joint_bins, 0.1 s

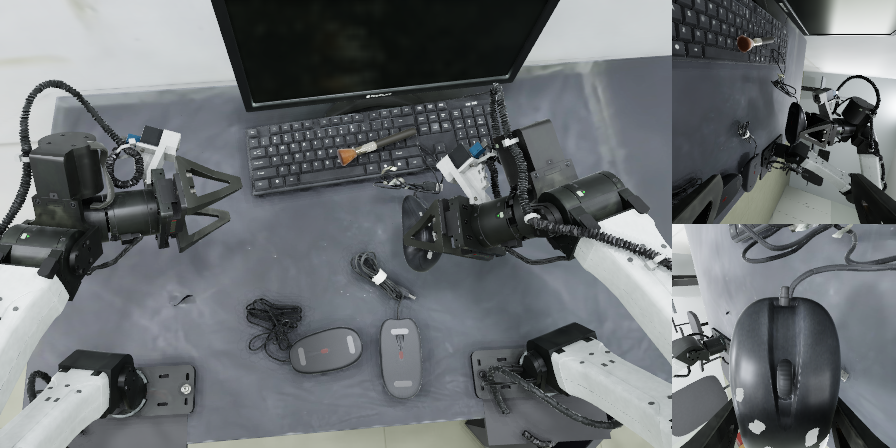R joints 18 65 45 -52 -41 24, 176 -135 135, 2 70 -72, 4 -72 -69, 62. L joints -8 59 37 -21 60 -52, 226 129 192, 23 -91 -35, 11 -33 94, 92. Camera -16 -2 821, 31 -1 -95, -5 -100 0

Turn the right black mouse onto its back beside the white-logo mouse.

130 124 119 148 117 143 131 128 128 128 128 128 128 253
